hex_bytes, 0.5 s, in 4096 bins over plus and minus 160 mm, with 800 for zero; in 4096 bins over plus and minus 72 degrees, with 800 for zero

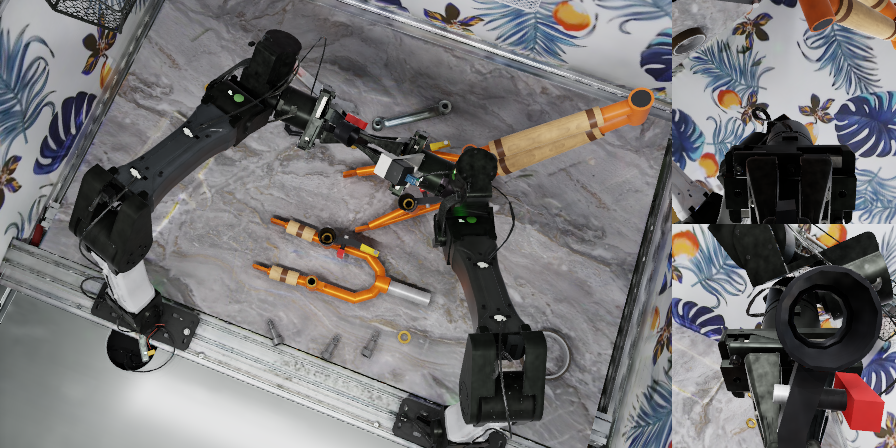R 49 900 363, -89 -1 45, 39 -52 76, 13. L 43 919 378, 91 22 -35, 41 -53 74, 10. Camera 1181, 0 97 25, 100 0 0

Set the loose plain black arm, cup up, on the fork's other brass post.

7F58087FC7F77FB7FEFFF8027F88057FE802801A81
